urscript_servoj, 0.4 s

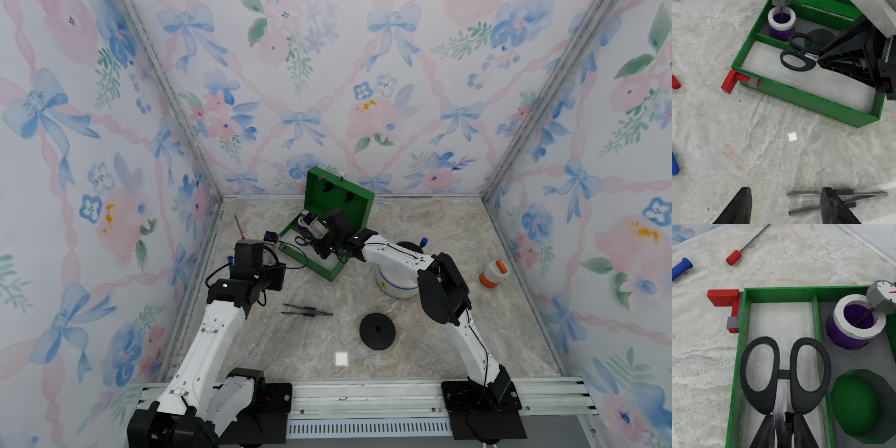R joints 44 137 113 -18 -9 -7, 445 159 109, 43 62 -66, 82 -57 -1, 14. L joints -7 60 49 -37 4 4, 299 256 191, 65 -17 -74, -23 -97 2, 46. Camera -94 95 902, 61 -2 -79, -1 -100 1
servoj([0.7604, 2.3885, 1.9789, -0.3117, -0.1513, -0.1216]) # right
rq_move(217) # right
servoj([-0.1259, 1.0508, 0.8537, -0.6416, 0.0737, 0.0771]) # left
rq_move(127) # left

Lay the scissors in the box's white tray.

servoj([0.7618, 2.3824, 1.9574, -0.3021, -0.1497, -0.1286]) # right
rq_move(255) # right
rq_move(130) # left
